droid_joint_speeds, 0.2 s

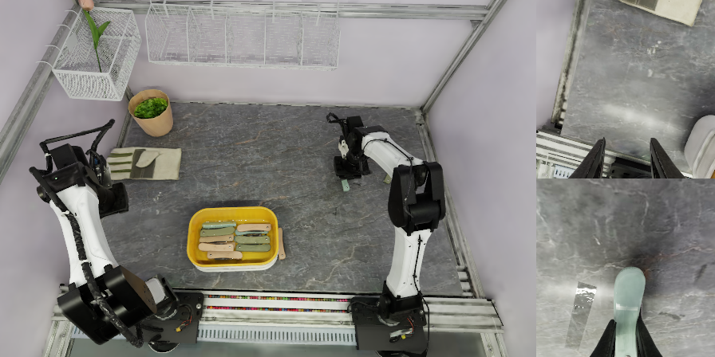R joints 11 124 94 -57 1 6, 414 -222 35, 5 0 -100, 9 -100 0, 19. L joints 32 73 69 -73 3 13, 215 427 192, 23 8 -97, 31 -95 0, 40. Camera -96 43 936, 48 -1 -88, 2 -100 2

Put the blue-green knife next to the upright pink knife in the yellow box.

[0.51, -0.42, 0.06, -0.47, -0.04, -0.53, 0.96, 0.00, 0.00, 0.00, 0.00, 0.00, 0.00, 0.58]
